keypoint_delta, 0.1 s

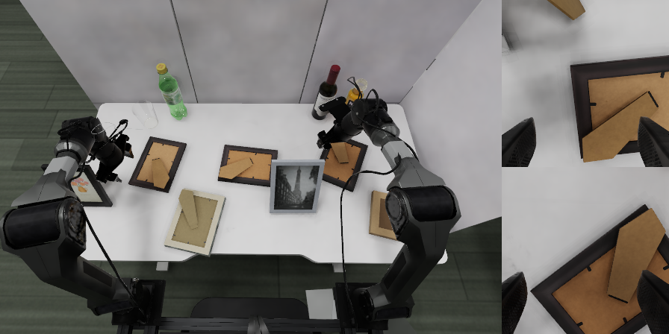R 248 718 450, -13 96 25, 88 -1 47, 79. L -387 720 353, -2 100 7, 28 -6 96, 73. Camera 848, -1 90 44, 100 1 0

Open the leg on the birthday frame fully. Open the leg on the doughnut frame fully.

R516522511499499514518499493 L507508507512501499485499500
